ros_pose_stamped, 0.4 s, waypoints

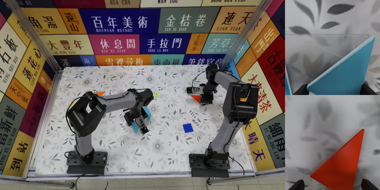R 363 -333 26, 1 0 -100, 99 -12 1, 81. L 199 67 30, -10 -4 -99, -50 87 2, 68. Camera -141 35 906, 51 0 -86, 2 -100 1
right_pose: {position: {x: 0.3625, y: -0.3326, z: 0.0262}, orientation: {x: 0.747, y: 0.665, z: 0.004, w: 0.006}}
right_gripper: {position: 0.0807}
left_pose: {position: {x: 0.1993, y: 0.0668, z: 0.0300}, orientation: {x: 0.256, y: -0.965, z: 0.006, w: 0.053}}
left_gripper: {position: 0.0683}

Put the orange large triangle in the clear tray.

right_pose: {position: {x: 0.3626, y: -0.3326, z: 0.0211}, orientation: {x: 0.747, y: 0.665, z: 0.001, w: 0.002}}
right_gripper: {position: 0.0805}
left_pose: {position: {x: 0.2016, y: 0.0669, z: 0.0242}, orientation: {x: 0.256, y: -0.965, z: 0.011, w: 0.047}}
left_gripper: {position: 0.0627}
